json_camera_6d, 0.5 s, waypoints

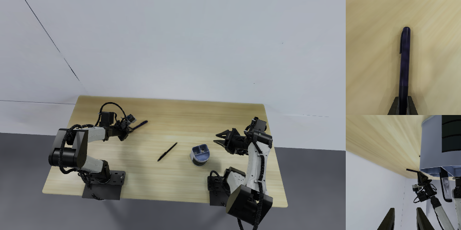R 211 113 870, -68 -4 73, -44 82 -37, 28. L -244 87 1064, 52 3 86, 61 69 -39, 10. Camera 979, 1 -50 -86
{"right": {"position": [0.211, 0.113, 0.870], "rotation": [0.583, 0.574, 0.575, -0.440, 0.818, -0.371], "gripper": 0.028}, "left": {"position": [-0.244, 0.087, 1.064], "rotation": [0.603, -0.722, -0.339, 0.608, 0.691, -0.391], "gripper": 0.010}}

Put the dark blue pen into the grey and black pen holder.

{"right": {"position": [0.214, 0.110, 0.868], "rotation": [0.579, 0.585, 0.568, -0.459, 0.809, -0.366], "gripper": 0.028}, "left": {"position": [-0.228, 0.069, 1.024], "rotation": [0.534, -0.810, -0.242, 0.648, 0.576, -0.498], "gripper": 0.000}}
